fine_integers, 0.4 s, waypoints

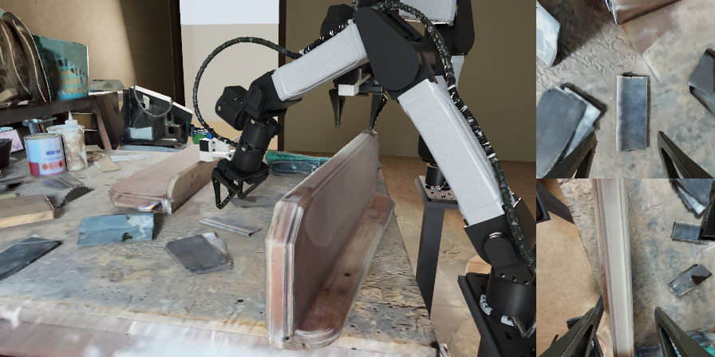R 223 -40 223, 8 25 -97, 97 -23 2, 66. L 464 43 68, 39 -14 -91, -35 -94 0, 69. Camera 220 812 354, 20 -94 -29, -98 -21 0
22286,-3961,22269,-23338,-18411,-3243,6601,46448,4323,6804,29504,-5390,6493,6899

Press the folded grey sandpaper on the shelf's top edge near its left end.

21760,-3367,22497,-22886,-18667,-3083,6630,47006,3804,6801,29389,-5425,6720,6840
